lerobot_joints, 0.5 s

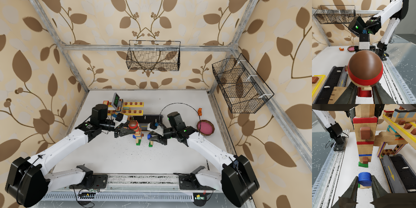R joints 32 69 42 -18 -46 -35, 201 -44 183, 5 87 -49, 100 -7 -2, 30. L joints -25 69 45 -8 66 30, 208 43 261, -5 -97 -22, -100 5 -1, 31. Camera -112 -76 867, 63 1 -78, 1 -100 0
{"right_j1.pos": 31.5, "right_j2.pos": 69.0, "right_j3.pos": 42.0, "right_j4.pos": -18.1, "right_j5.pos": -45.7, "right_j6.pos": -34.9, "right_grip.pos": 32, "left_j1.pos": -24.6, "left_j2.pos": 68.7, "left_j3.pos": 45.2, "left_j4.pos": -8.2, "left_j5.pos": 65.7, "left_j6.pos": 29.9, "left_grip.pos": 33}

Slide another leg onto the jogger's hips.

{"right_j1.pos": 31.8, "right_j2.pos": 69.1, "right_j3.pos": 42.9, "right_j4.pos": -15.9, "right_j5.pos": -47.0, "right_j6.pos": -33.7, "right_grip.pos": 5, "left_j1.pos": -24.6, "left_j2.pos": 68.7, "left_j3.pos": 45.2, "left_j4.pos": -8.2, "left_j5.pos": 65.7, "left_j6.pos": 29.9, "left_grip.pos": 7}
